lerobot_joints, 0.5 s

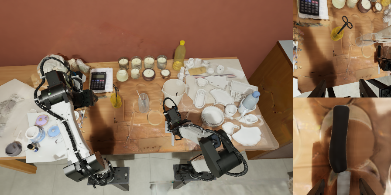R joints 26 79 29 -18 11 26, 252 -137 17, 41 -2 -91, -6 -100 0, 49. L joints 24 81 102 -90 27 16, 274 256 325, 48 -28 -83, -4 -95 30, 49. Camera -139 13 1000, 52 0 -85, -4 -100 -2
{"right_j1.pos": 25.5, "right_j2.pos": 79.2, "right_j3.pos": 29.0, "right_j4.pos": -17.8, "right_j5.pos": 11.4, "right_j6.pos": 26.3, "right_grip.pos": 52, "left_j1.pos": 23.8, "left_j2.pos": 80.5, "left_j3.pos": 101.5, "left_j4.pos": -89.5, "left_j5.pos": 27.0, "left_j6.pos": 16.2, "left_grip.pos": 52}

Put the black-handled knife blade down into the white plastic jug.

{"right_j1.pos": 25.4, "right_j2.pos": 80.3, "right_j3.pos": 28.9, "right_j4.pos": -17.1, "right_j5.pos": 11.1, "right_j6.pos": 25.7, "right_grip.pos": 54, "left_j1.pos": 23.8, "left_j2.pos": 80.5, "left_j3.pos": 101.5, "left_j4.pos": -89.5, "left_j5.pos": 27.0, "left_j6.pos": 16.2, "left_grip.pos": 53}
